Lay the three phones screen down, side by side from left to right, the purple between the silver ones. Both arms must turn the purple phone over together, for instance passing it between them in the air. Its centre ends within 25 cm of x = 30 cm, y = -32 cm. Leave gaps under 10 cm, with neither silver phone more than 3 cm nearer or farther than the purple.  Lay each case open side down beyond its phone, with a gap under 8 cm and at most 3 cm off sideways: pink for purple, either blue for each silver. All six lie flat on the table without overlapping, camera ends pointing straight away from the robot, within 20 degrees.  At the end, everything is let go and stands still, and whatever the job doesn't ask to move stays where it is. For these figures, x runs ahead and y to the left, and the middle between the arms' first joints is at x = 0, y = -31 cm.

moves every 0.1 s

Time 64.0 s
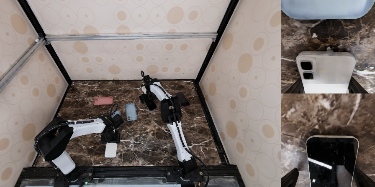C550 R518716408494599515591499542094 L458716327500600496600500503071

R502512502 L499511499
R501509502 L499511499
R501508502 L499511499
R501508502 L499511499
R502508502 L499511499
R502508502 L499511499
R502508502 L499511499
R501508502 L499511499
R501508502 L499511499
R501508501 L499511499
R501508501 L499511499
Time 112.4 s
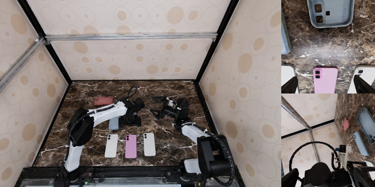C550 R519663368416515552497595468094 L488702349501600499600499510094

L498492539504500498500
L498492541504500498500
L499493549504499498500
L496494541503499498500
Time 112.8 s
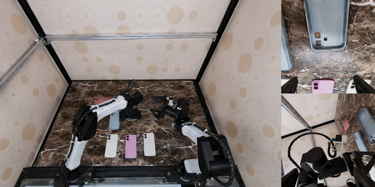C550 R519663369416515553497595468094 L488702361503600501599497512094

L494493540503499499500
L495492536503500499500
L498492538504500498500
L495493534503500499500
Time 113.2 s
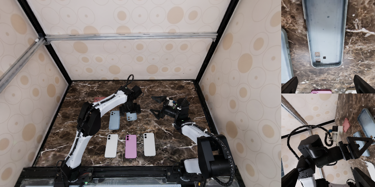C550 R519663369416515553497595468094 L487702372504600502599496515094

L495493528
L496492523502500499500
L496492519
L496492516
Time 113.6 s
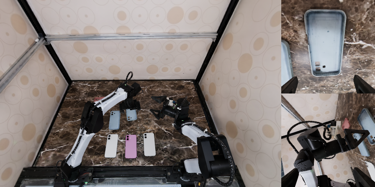C550 R519663369416515553497595468094 L487703378504600503599496516094

L496492516
L496492516503500499500
L497492515
L497492516503500499500
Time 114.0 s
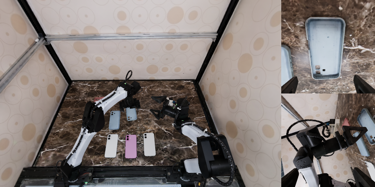C550 R519663369416515553497595468094 L486703380504600503599495516094

L497492514503500499500
L496493511
L496493509
L497492509
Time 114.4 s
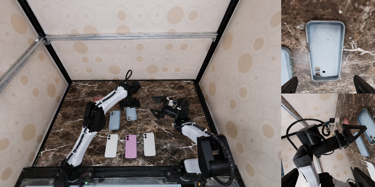C550 R519663369416515553497595468094 L486703381504600503598496517094

L498492509503501499500
L497492509503501499500
L498492509503501499500
L498492509503501499500
L498492509503500498500
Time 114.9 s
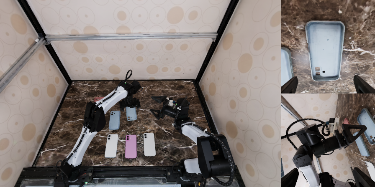C550 R519663369416515553497595468094 L486703382504600503599496516094

L497492509503500498500
L497492508503500499500
L498492508503500499500
L498492508503501498500
L498492508503501498500
L498492508503501498500
L498492508503500498500
L498492508503500498500
L498492507503500499500
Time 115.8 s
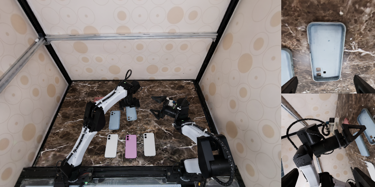C550 R519663369416515553497595468094 L486703382504600503599496517094

L499492506503500499500
L500492506503501499500
L500492506503501499500
L500492506503501498500
L500492506503500498500
L500492506503500498500
L500492506503500499500
L500492505
L499499506501500500500
L499505507500500501500
L499517507499500502500
L497524505497500503500
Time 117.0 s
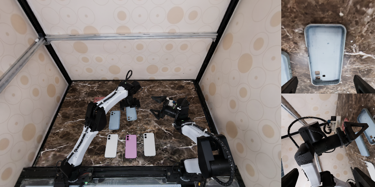C550 R519663369416515553497595468094 L486706383503600501599497516094

L496520504498500502500
L497516506
L498511508501500500500
L498511508
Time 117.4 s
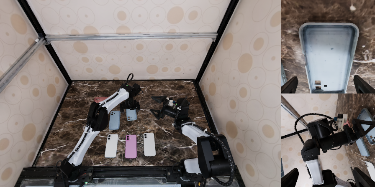C550 R519663369416515553497595468094 L485713382500600498599500517094

L499511507
L499510507
L498508506
L498508506
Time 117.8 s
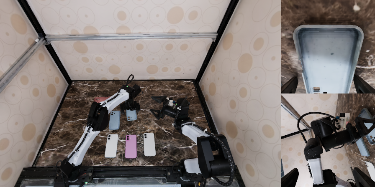C550 R519663369416515553497595468094 L485715383501600498599500517094

L498508505
L498510505
L498511505
L497509504
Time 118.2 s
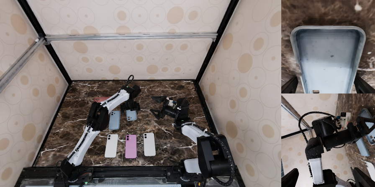C550 R519663369416515553497595468094 L485716383501600498599499517094

L497509503
L497509503
L497509503
L497509503
L497509503
L497509503
L497509503
L499508501500500500489
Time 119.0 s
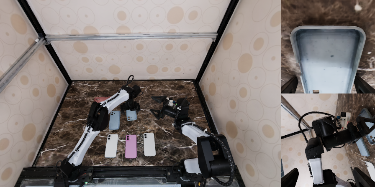C550 R519663369416515553497595468094 L485716383501600498599499517093

L500506500500500500489
L500505500500500500472
L499505501500500500478
L500505500500500500489
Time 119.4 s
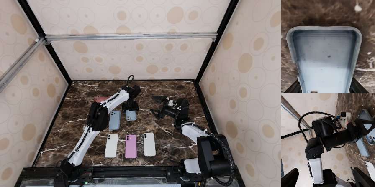C550 R519664369416515553497595468094 L485716383501600498599499517074

L500505500500500500490
L500505500500500500490
L500505500500500500490
R499499499503499498500 L500499500
R499499499506497496500 L500493500
R497498497513495493500 L500483500
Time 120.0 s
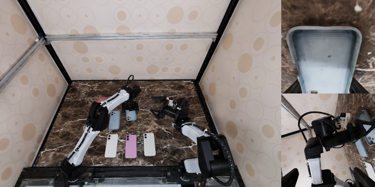C550 R519664368416515552499596471094 L485716383501600498599500517074

R495497495518493491500 L500474501
R494495494522491489500 L501465501501500498490
R493494493525490488500 L500463499501499497490
R492493493527490488500 L499467492500497491490
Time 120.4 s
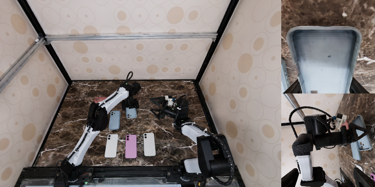C550 R518664367414515550511599489094 L486709383502600499599498517074

R492493493527490489500 L499468488501494484490
R492493493528489489500 L501460488504492477490
R492492493528489489500 L508448500511490469490
R491491492529489489500 L515445507514490466490
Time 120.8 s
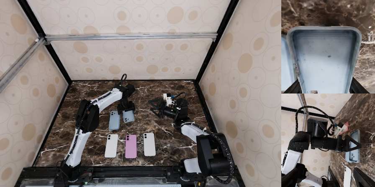C550 R516665365412514545522597512094 L481705374516599494596486524074

R491490492530489490500 L517450506513490465490
R491489493530489491500 L518455504510492466490
R492489493530490491500 L517456503509493466490
R491490493530490491500 L517454503509494465490
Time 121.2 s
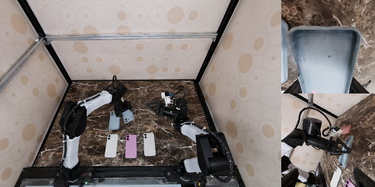C550 R515665363410513541530588538094 L482698370541591500586462533074

R491489493531490491500 L516451501510494465490
R492490493531490492500 L516448500510496465490
R492490493530490492500 L516446501510497465490
R492489493530490492500 L516445501510498465490
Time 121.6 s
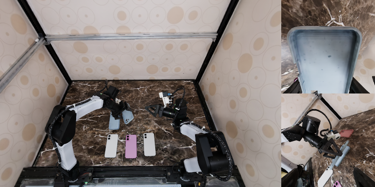C550 R513665362408511537533572561094 L482692366563578505571440538074

R491489492530490492500 L514446499510499465490
R491489493531490493500 L513445497510500466490
R492489494531490493500 L513443497510502466490
R492488494531490494500 L512441497511503466490
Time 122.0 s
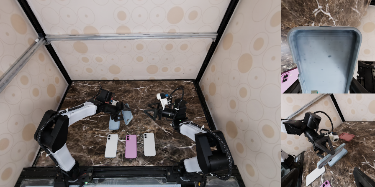C550 R512665360406510532532551580094 L483685362580559507552425540074

R492487494531491494500 L511441496511504466490
R492486495531491495500 L509441494511505467490
R492487495531491495500 L508440493512505468490
R492487495531491495500 L507438491513506469490
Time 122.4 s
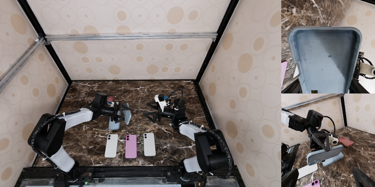C550 R510665358404508527528525592094 L484679359592538508532415541074

R491487495531491496500 L505438489513507470490
R492487495531491496500 L506437489514508471490
R492488495531491496500 L506437488515508472490
R492488495531491497500 L509441488515508475490
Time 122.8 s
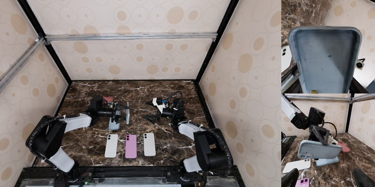C550 R508664357403507522522497598094 L485671356598516506513409540074

R492488494531491497500 L511446489515507479490
R492489494530491497500 L510457492514506485490
R492488494530491497500 L509469493511505490490
R492489494530491498500 L505478495510503493490
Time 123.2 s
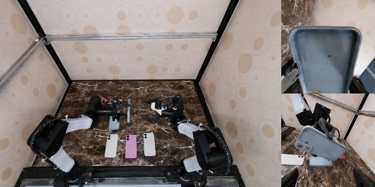C550 R507662355401505517514469594094 L488663355600505503503406535074

R493491494529492498500 L503482497509502495490
R493492494529492499500 L502484497508502495490
R493491494529492499500 L501485497508502496490
R493491494529492499500 L501485497508502496490
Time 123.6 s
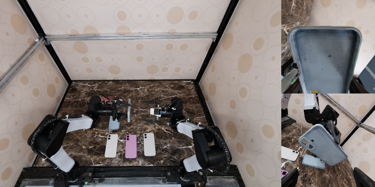C550 R505662354401503511508444583094 L488662355600503503502406535074

R493491495529492499500 L501486497508502496490
R493491495529492500500 L501485497508502496490
R492492495529492500500 L501486497509502496490
R492492494529492500500 L501486497509502497490
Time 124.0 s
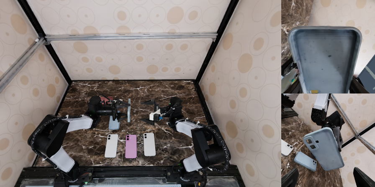C550 R503661353400502506502423564094 L488662355600503503502406535074

R493491494529492501500 L501486497509502497490
R492492494529492501500 L501486497508502497490
R490493494527493501500 L501486497508502497490
R492493496520494501500 L501486497508502497490
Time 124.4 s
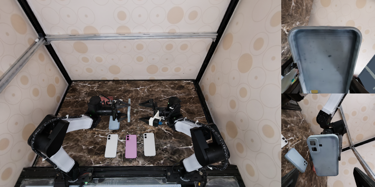C550 R501660351400501500499408540094 L488662355600503503502406535074

R492493497514496501500 L501486497508502497490
R492494499510497501500 L501486497508502497490
R489495499509497501500 L501486498508501497490
R491495500507497501500 L501487498508501497490
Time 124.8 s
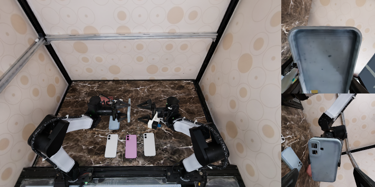C550 R499660350400501496498404529094 L488661354600502502501406533074

R492495502504499501500 L501489499507501497490
R493494503 L500490499506500498490
R494494503 L500491500504500498490
R496495504 L500493500504500499490
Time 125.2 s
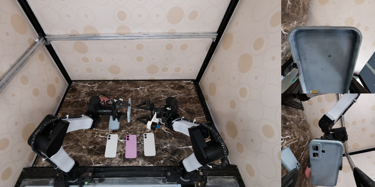C550 R497659349400500495499403526094 L488660354600501502501405531074

R497495505 L500493500503500499490
R498495505 L500493500503500499490
R498495504 L500493500503500499490
R498495504 L500493500503500499490
R498495504 L500493500503500499490
R498495504 L500493500503500499490
R498495504 L500493500503500499490
R498495504 L500493500503500499490
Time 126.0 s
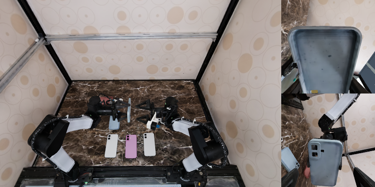C550 R497659350400500495499403525094 L488660354600501501501405530074

R498496504 L500493501503499499490
R498499502 L500493501503499499490
L500493501
R499501500497500499500 L500494501
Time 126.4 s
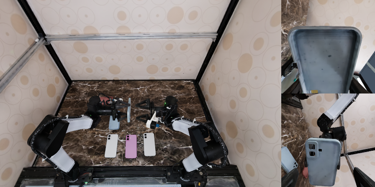C550 R497658350400500495499403524094 L488660354600501501501404529074

L500495501
L500495501
L500495501
L500495501
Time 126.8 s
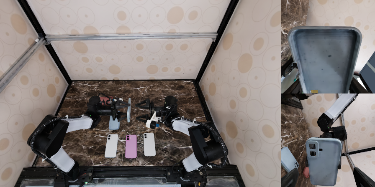C550 R497659350400500495499403526094 L488660354600501501501404529074

L500495501
L500495501
L500497501
L500498501
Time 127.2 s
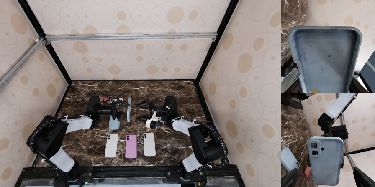C550 R497659350400501495498404527094 L488659353600501501500404528074

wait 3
R500500494499496500500
R499501489498493500500 L500499500
R494502488498494500500
R489503488498495499500
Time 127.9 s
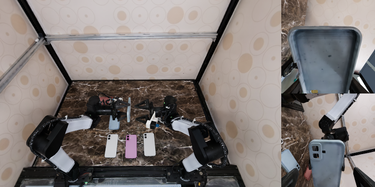C550 R495659348400501492497404527094 L488659353600500501500404527074

R485503492498499499500
R484503498498503499500
R487503503499505499500
R489503505499506499500
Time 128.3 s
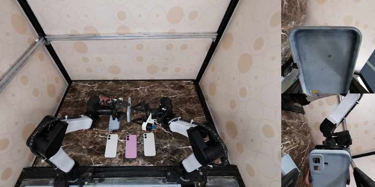C550 R490659346400501492496404528094 L488658353600500501500404527074

R491503506499507499500
R491502506499506499500
R491502505499506499500
R494502505499505500500
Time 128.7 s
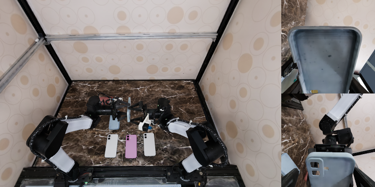C550 R487660347400502496497404529094 L488658354600500502500404527074

R495501505500505500500
R495501504500504500500
R496501503500503500500
R498501502
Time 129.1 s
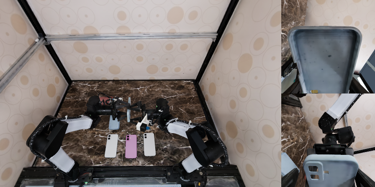C550 R486660348400503500497404529094 L488658354600500502500404527074

R500500503
hold
hold
hold
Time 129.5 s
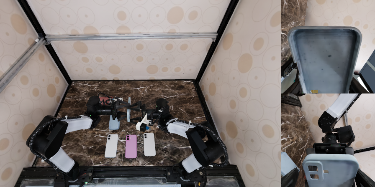C550 R486660348400503500497404529094 L488658354600500502500404527074

R500500501500501500468
R500500501500501500468
R500502500499500500483
R501504499498500500489
